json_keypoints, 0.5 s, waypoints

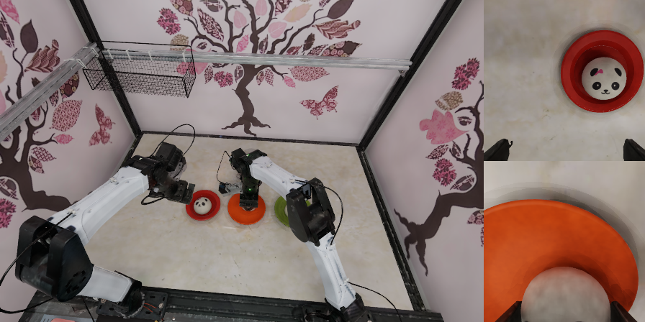R 368 -25 34, 1 1 -100, 100 0 1, 71. L 309 223 139, 29 -4 -96, -13 -99 0, 93. Camera -83 -21 805, 65 4 -76, 7 -100 1
{"right": {"points": [367.2, -25.9, 154.2, 322.8, -24.8, 33.8, 413.8, -24.7, 34.6]}, "left": {"points": [273.9, 228.1, 253.8, 301.3, 167.0, 139.4, 316.5, 278.8, 138.9]}}

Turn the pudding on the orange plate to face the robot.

{"right": {"points": [362.3, -24.9, 159.9, 323.7, -16.3, 39.9, 400.2, -35.0, 39.8]}, "left": {"points": [273.7, 228.1, 253.8, 301.2, 166.6, 139.4, 316.5, 279.1, 138.9]}}
